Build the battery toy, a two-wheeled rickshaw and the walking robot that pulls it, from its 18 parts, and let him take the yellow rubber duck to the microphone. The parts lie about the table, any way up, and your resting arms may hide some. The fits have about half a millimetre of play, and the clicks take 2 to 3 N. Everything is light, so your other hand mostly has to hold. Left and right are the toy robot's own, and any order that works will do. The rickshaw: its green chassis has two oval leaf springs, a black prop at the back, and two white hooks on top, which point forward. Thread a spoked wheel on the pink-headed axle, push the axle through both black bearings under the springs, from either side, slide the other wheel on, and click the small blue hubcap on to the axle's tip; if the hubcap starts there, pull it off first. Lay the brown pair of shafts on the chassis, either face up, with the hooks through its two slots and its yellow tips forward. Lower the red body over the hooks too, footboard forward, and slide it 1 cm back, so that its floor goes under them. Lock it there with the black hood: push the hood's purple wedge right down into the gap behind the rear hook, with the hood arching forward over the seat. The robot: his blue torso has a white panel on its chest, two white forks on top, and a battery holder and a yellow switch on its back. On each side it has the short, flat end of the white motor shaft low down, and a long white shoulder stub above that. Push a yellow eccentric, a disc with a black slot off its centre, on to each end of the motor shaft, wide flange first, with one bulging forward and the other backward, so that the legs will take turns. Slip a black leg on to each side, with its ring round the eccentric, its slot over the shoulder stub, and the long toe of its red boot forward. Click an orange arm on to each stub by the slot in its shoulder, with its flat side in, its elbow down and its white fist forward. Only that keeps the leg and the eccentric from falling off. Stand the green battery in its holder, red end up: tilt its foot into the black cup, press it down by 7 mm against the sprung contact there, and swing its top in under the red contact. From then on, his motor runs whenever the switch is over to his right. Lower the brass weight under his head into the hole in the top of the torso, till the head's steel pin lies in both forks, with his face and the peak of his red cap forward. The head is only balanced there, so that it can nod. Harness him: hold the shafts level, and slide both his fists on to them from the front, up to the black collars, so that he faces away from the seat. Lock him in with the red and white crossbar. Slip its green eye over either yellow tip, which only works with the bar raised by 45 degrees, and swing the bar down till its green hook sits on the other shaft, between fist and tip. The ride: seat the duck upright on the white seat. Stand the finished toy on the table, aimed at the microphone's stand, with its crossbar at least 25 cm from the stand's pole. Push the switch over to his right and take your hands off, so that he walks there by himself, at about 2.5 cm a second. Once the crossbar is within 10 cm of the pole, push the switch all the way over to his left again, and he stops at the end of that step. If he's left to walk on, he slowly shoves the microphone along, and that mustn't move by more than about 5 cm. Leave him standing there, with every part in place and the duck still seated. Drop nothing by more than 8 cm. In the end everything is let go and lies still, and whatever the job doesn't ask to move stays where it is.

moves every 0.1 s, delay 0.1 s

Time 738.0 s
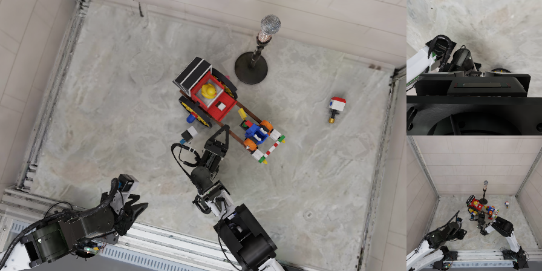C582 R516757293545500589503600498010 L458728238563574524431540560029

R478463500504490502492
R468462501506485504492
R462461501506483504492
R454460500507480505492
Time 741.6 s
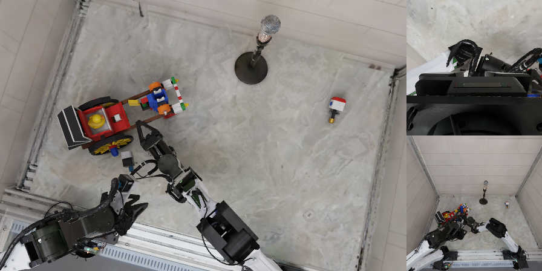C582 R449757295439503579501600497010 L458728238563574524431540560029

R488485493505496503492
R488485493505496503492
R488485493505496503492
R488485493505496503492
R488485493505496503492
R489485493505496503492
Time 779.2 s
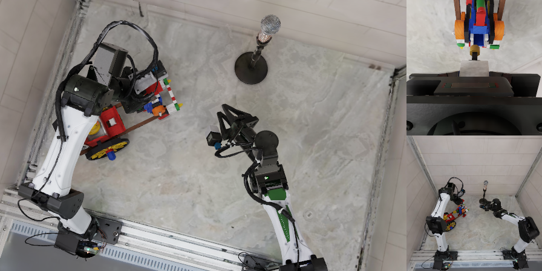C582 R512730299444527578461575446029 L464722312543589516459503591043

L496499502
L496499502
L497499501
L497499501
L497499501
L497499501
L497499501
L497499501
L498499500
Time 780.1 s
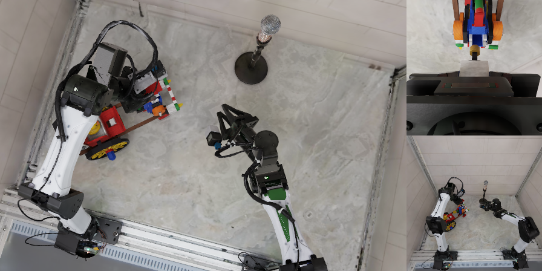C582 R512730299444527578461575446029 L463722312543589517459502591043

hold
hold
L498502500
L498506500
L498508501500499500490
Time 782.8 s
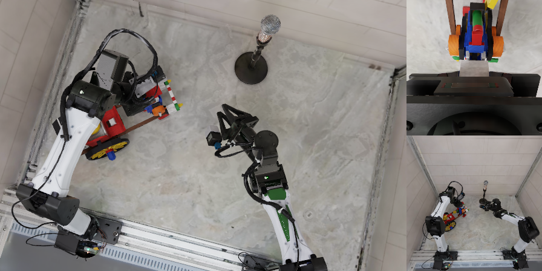C582 R512730299444527578461575446029 L462732312542589517458502591043

hold
hold
hold
hold
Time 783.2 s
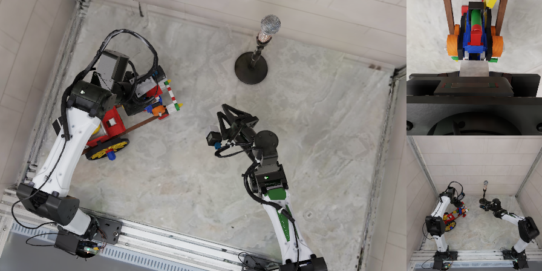C582 R512730299444527578461575446029 L462732313542589518458502591043

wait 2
L500502499
L500504499
L500506499
L501507500
L501504500
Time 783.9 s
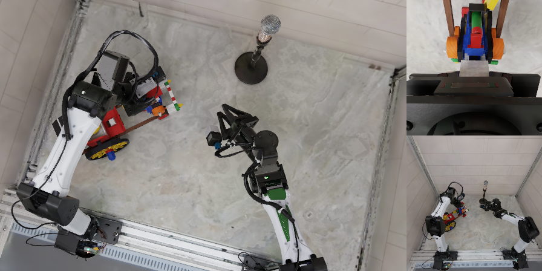C582 R512730299444527578461575446029 L462734313542589517458502591043

hold
hold
hold
hold
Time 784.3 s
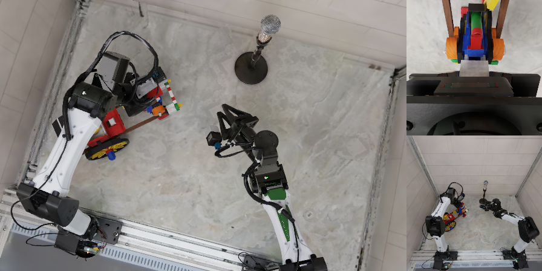C582 R512730299444527578461575446029 L462735313543589518458502591043

L500500499500500500514
L500499500500500500507
L500497500500500500519
L500494500500500500511
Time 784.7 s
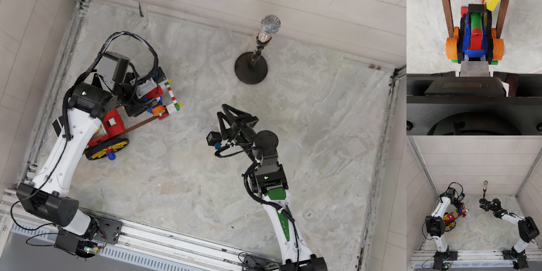C582 R512730299444527578461575446029 L462735313543589518458502591055

L500484500500500500508
L500474500
L499470500
L499477498
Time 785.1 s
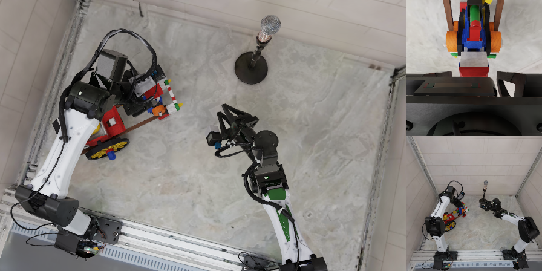C582 R512730299444527578461575446029 L462728314544587521458499591064

L498494496495500502500
L498506496493500503500
L498514497493500503500
L499515499493500502500
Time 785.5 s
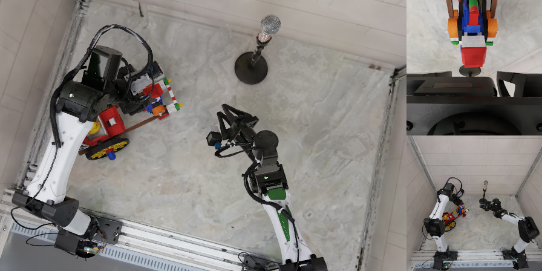C582 R512730299444527578461575446029 L462721313544586523458497591064

L500514501495500502500
L500513502495500502500
L500513502495500502500
L500513502495500502500
L501512502496500502500
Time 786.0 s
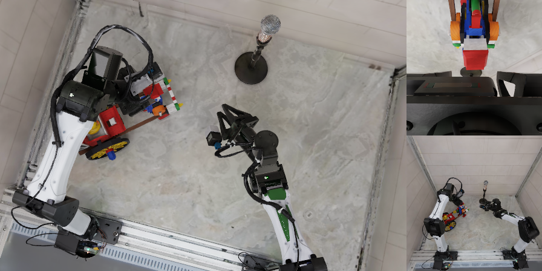C582 R512730299444527578461575446029 L462721312544587521458499591064

L501512503496500501500
L501512503496500501500
L501512503496500501500
L501512503496500501500
L501512503496500501500
L501510502496500501500
L500506501
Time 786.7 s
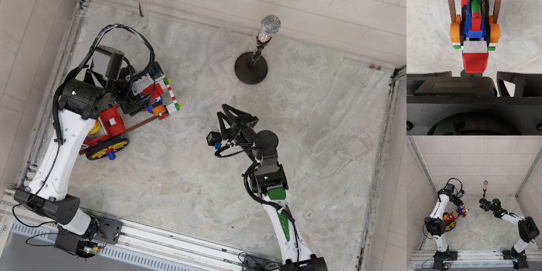C582 R512730299444527578461575446029 L462724313543588519458500591064

hold
L500497499
L500497499
L500497500
L500497499
L500497499
L500498499
L500498499
L500498500
R494504501493504504496 L496497500497493500482
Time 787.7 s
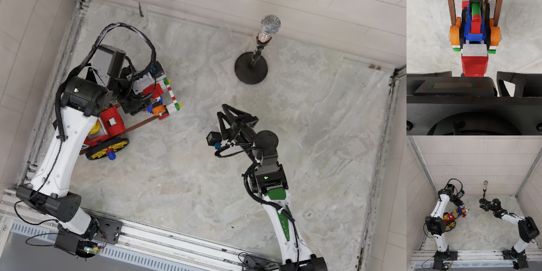C582 R512730299444527578461575446029 L462725313542589518458502591064

R487509502487507509500 L492496500494486500482
R480515504479512514490 L489495500491479500471
R474516505474515517493 L485496501490475500481
R473515507472519519489 L483498501489473501472
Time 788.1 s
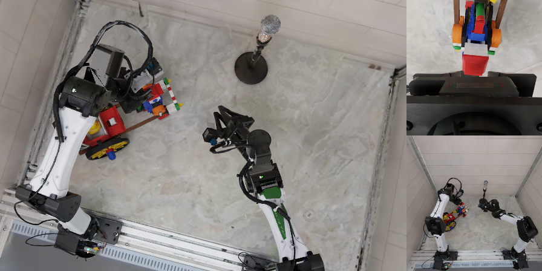C582 R508734300447533578452565441021 L461723313542589518448507585033

R475515507471522520493 L482499501489472501481
R479517506472524518492 L481498501489469501481
R481518506473524517500 L480498501488466501491
R485516505477522514500 L477500501487462501500
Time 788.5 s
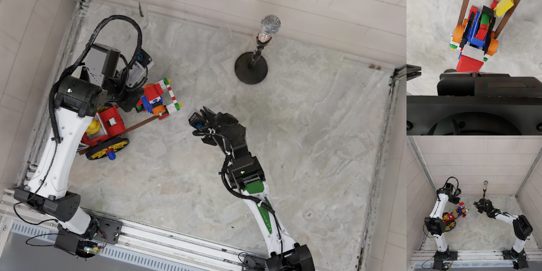C582 R499738302453543577435543437010 L458722313539590519431514571001

R488513504481520512500 L475501502487458501500
R491510503485517510495 L473506502487456501500
R493506502489514508495 L473510502487454500500
R496502502493510505500 L472514502489453500500
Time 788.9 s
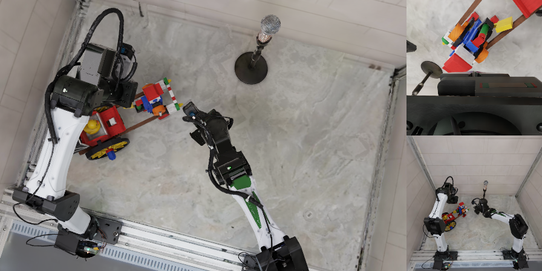C582 R493743303462554575420521444000 L452722314532593521409523535000

R498498502496507503500 L471519501489453500500
R499495502498504502500 L471519501491452501500
R498494502 L472514503495452500500
R497494502 L473511504499454500500
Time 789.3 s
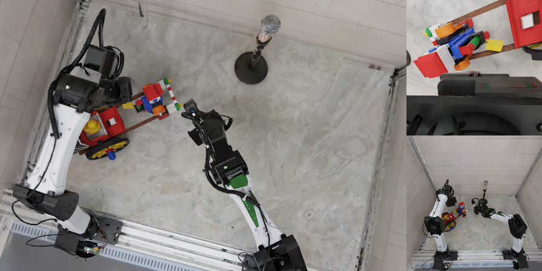C582 R493745303465556575416516449000 L446731314523596518404525490000

R497493502 L473510503500456500500
R497493502 L478513505503466501500
R496493502 L482518507504475501500
R496493502 L487519506505484502500
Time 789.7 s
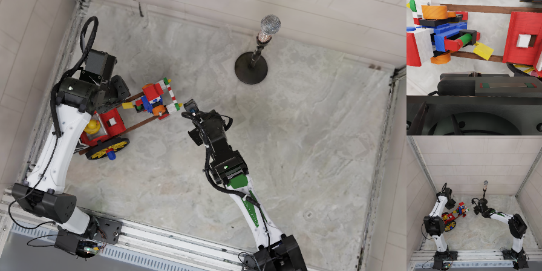C582 R493745303465557575415516449000 L440738314516597519414523455000

R496493502 L490515507506490502500
R496493502 L492503507507494502500
R496493502 L493494507507496502500
R496493502 L493488505507497502500
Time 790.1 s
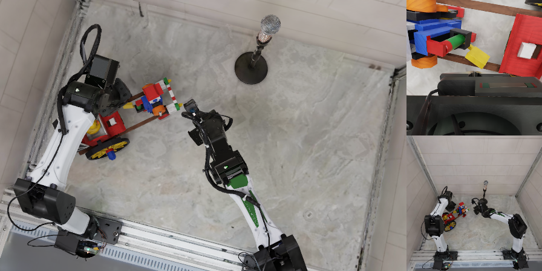C582 R493745303466557575415516449000 L439747314515597519418523447000

R497494502 L492488503506497503500
R498497501 L492489501505497503500
L491490500504497503500
L491491499504498503500
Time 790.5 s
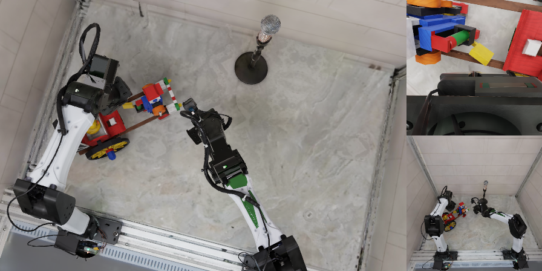C582 R492743304465556575415515449000 L440746315515596522419525447000

L491491499503498503500
L492491498503498504500
L492491498503498504500
L492491499504498503500
L493490499504498503500
L493491499503498503500
L492491498503498503500
L493491498503498503500
L493490499503498503500
L493491498503498503500
L493490499504498503500
L493490499504498503500
L493491499503498503500
L492491498503498503500
L493491498503498503500
L493491499503498503500
L492491499503498503500
L493491499503498503500
L493491499504498503500
L493490499504498503500
L493491498503498503500
L492491498503498503500
L492491498503498503500
L493491498503498503500
L492491498503498503500
L493491498503498503500
L493491498503498503500
L492491498503498503500
L493491498503498503500
L493491499503498503500
L493491499503498503500
L493490499503498503500
L492497499504498503500
L492504500504498503500
L492509498503498503500
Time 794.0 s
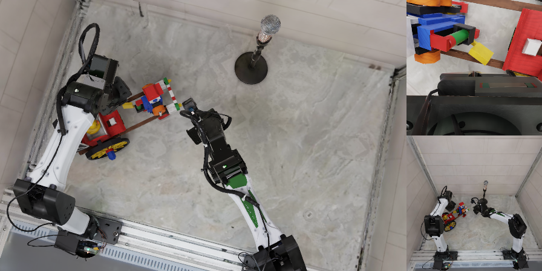C582 R492743304465556575415515450000 L439747315515596522419525447000

L493509498504498503500
L496501495504498503500
L499496490505498503500
L501491485504498503500
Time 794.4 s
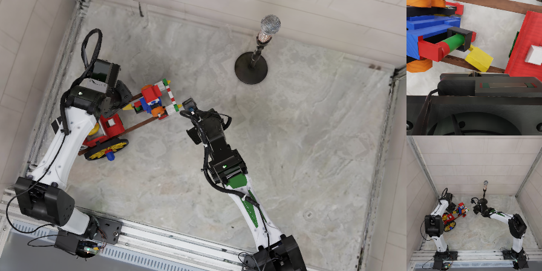C582 R492743304465556575415515450000 L439752314515596522419525447000

L502491482504498503500
L504492481503498503500
L504494481502498503500
L504495481502498503500
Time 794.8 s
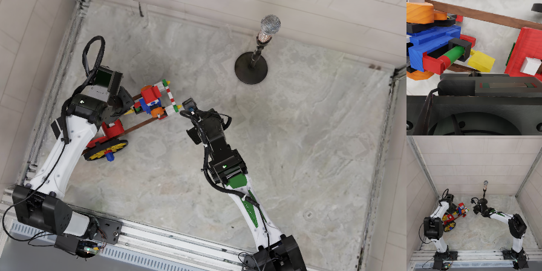C582 R492743304465556575415515450000 L441751310515596524419526447000

L503495481502498503500
L502494481503498504500
L502493482503498503500
L502494482503498503500
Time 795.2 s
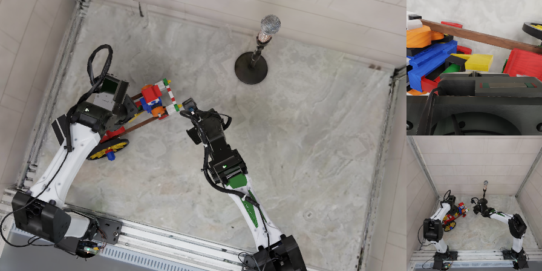C582 R492743304465556575415515450000 L444751304515596523419525447000

L501494483503498503500
L499495487502498503500
L498497489501498503500
L496492493500499503500
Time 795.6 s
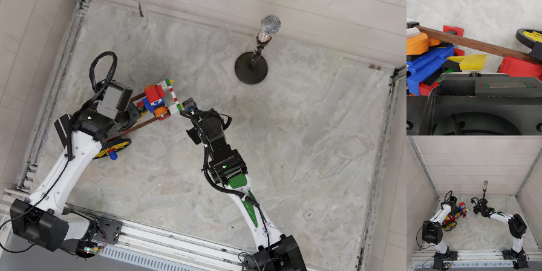C582 R492743304465556575415515450000 L446750302515596525420527447000

L494487495500499504500
L494464494501499503500
L495443495502499503500
L495428494501499503500
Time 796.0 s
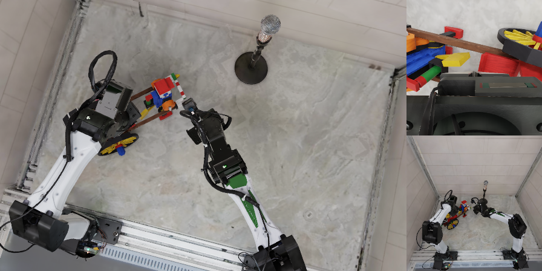C582 R492743304465556575415515450000 L446745301515596525420526447000

L493424490499499504500
L476442490496494505500
L460464492492489506500
L449486493490486507500
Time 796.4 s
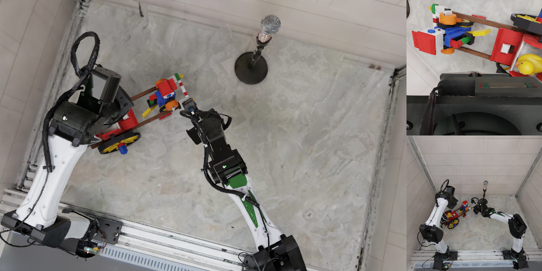C582 R492743304465556575415515450000 L446718304518593533422534448000

L447494498491484506500
L459498497493488505500
L469497498495491504500
L481499496496494504500
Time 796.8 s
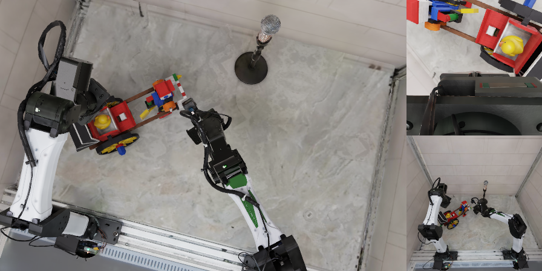C582 R492743304465556575415515450000 L432715306511595530429528435000

L489500496497497504500
L494501495498498503500
L495501496498499503500
L495501497499499503500
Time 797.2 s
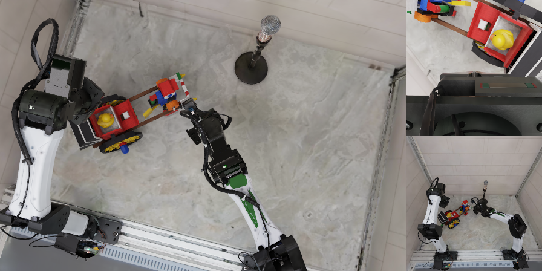C582 R492743304465556575415515450000 L429714306510595528431527433000

L495501497499499503500
L495501497499499503500
L495501497499499503500
L495501497499499503500
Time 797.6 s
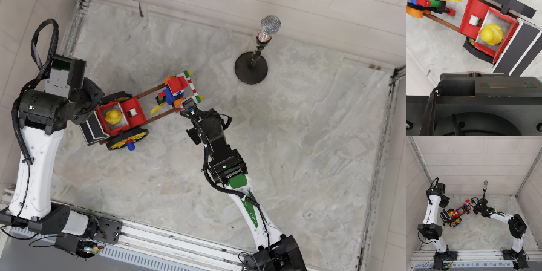C582 R492743304465556575415515450000 L429714306510595528431527433000

L495501497499499503500
L495500498499499503500
L496500499
L498500500
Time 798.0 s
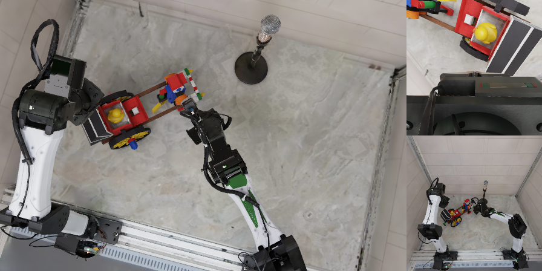C582 R492743304465556575415515450000 L429715305508596527431525432000

L499499501
hold
hold
hold
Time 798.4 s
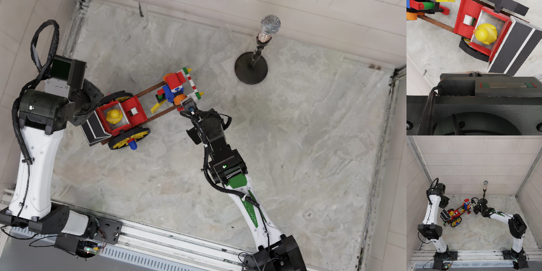C582 R492743304465556575415515450000 L428715305507596527431524432000

hold
hold
hold
hold
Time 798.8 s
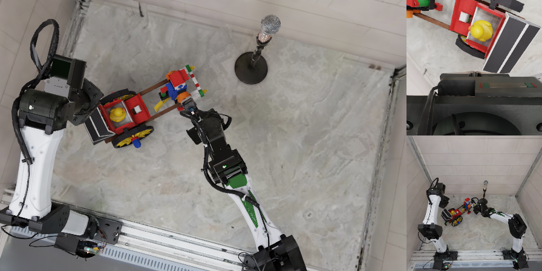C582 R492743304465556575415515450000 L428714305507596527431524432000

hold
hold
hold
hold
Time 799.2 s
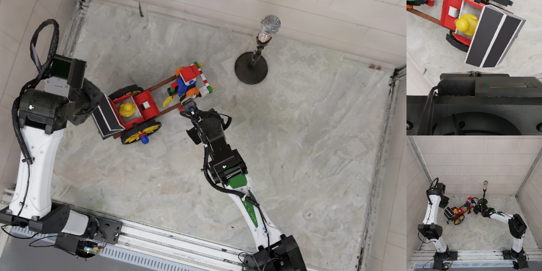C582 R492743304465556575415515450000 L428714305507596527431524432000

hold
hold
hold
hold
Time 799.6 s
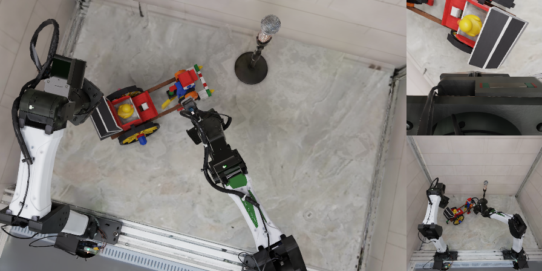C582 R492743304465556575415515450000 L428714305507596527431524432000

hold
hold
hold
hold
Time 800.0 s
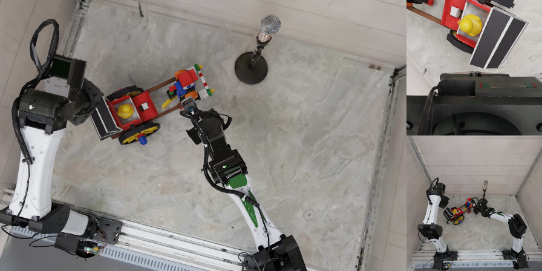C582 R492743304465556575415515450000 L428714305507596527431524432000

hold
hold
hold
hold
